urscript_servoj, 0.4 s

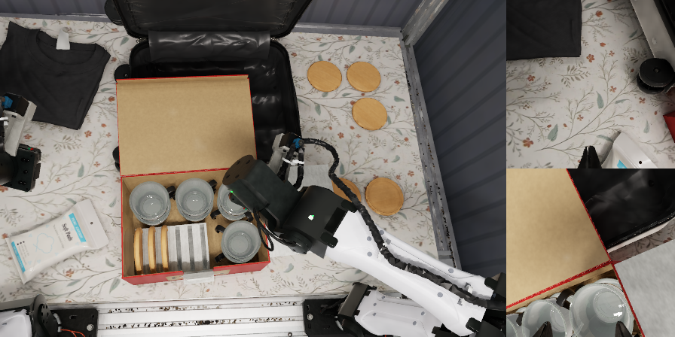R joints 54 76 62 -46 22 72, 244 -84 183, 58 16 -80, -30 -87 -39, 45. L joints 7 66 56 -48 12 19, 292 306 182, 54 -15 -83, -26 -97 1, 0. Camera 1 7 886, 35 -13 -93, -4 -99 12
servoj([0.9372, 1.3227, 1.0771, -0.7948, 0.3822, 1.2587]) # right
rq_move(133) # right
servoj([0.1213, 1.1519, 0.9720, -0.8380, 0.2159, 0.3260]) # left
rq_move(255) # left

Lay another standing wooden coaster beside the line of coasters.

servoj([1.1451, 1.5156, 1.2576, -0.9986, 0.4295, 1.3228]) # right
rq_move(131) # right
